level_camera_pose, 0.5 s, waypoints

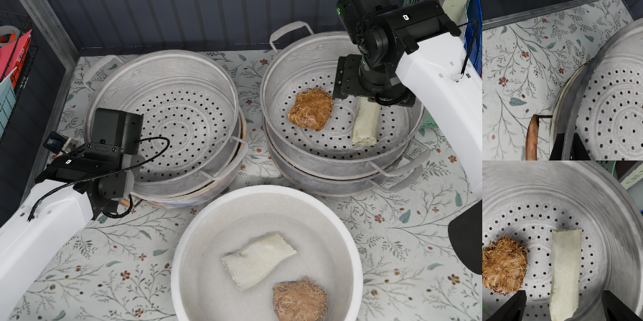R 168 606 462, 11 92 37, 97 -2 -24, 74. L -302 655 356, -37 78 50, 53 -27 81, 9. Camera 793, -9 87 49, 99 10 0
R542651366511592537597498476074 L424664339463578550553473581009

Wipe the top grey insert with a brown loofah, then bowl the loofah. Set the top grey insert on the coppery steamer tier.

L424664338463578550554474580000
